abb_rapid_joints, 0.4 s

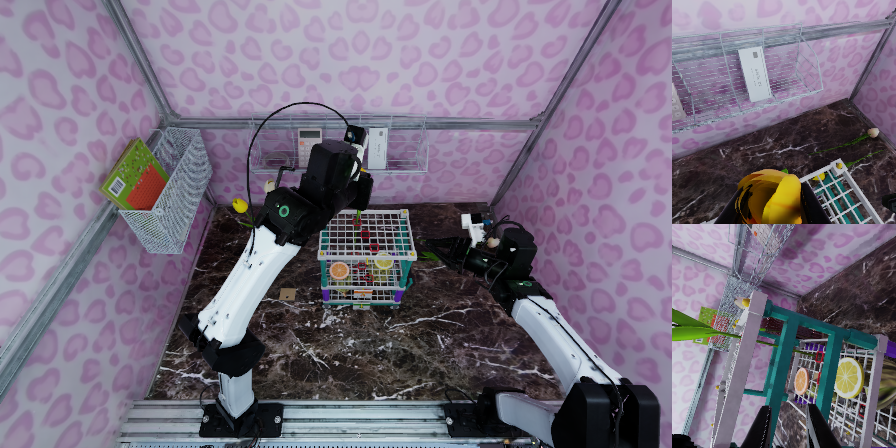R joints -2 71 47 6 -56 53, 345 -177 279, 56 81 -18, 21 -35 -91, 21. L joints -42 107 141 -58 -15 -7, 394 14 465, 82 -40 -40, -43 -90 2, 29. Camera -81 59 886, 63 1 -77, 0 -100 -1
T_ROB_R: MoveAbsJ [-2.4,70.6,47.1,6.4,-56.5,53.2], vmax, fine, tool0;
T_ROB_R: g_MoveTo 21.4;
T_ROB_L: MoveAbsJ [-41.6,107.5,141.4,-57.7,-14.6,-6.8], vmax, fine, tool0;
T_ROB_L: g_MoveTo 28.7;

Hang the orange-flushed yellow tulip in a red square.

T_ROB_R: g_MoveTo 21.6;
T_ROB_L: MoveAbsJ [-41.6,103.6,132.1,-50.9,-14.6,-7.2], vmax, fine, tool0;
T_ROB_L: g_MoveTo 24.3;
